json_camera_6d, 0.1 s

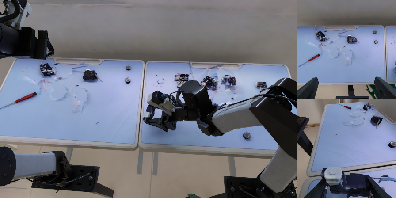R 7 52 729, -87 8 48, 19 -86 48, 62. L -304 -129 557, 8 1 100, 100 4 -8, 92. Camera 727, -4 -48 -88
{"right": {"position": [0.007, 0.052, 0.729], "rotation": [-0.448, -0.512, -0.733, 0.190, -0.855, 0.482], "gripper": 0.062}, "left": {"position": [-0.304, -0.129, 0.557], "rotation": [0.038, -0.999, 0.004, 0.996, 0.038, -0.085], "gripper": 0.092}}

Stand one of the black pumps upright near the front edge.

{"right": {"position": [0.011, 0.077, 0.746], "rotation": [-0.394, -0.505, -0.768, 0.105, -0.855, 0.508], "gripper": 0.055}, "left": {"position": [-0.304, -0.129, 0.557], "rotation": [0.038, -0.999, 0.003, 0.996, 0.037, -0.085], "gripper": 0.092}}
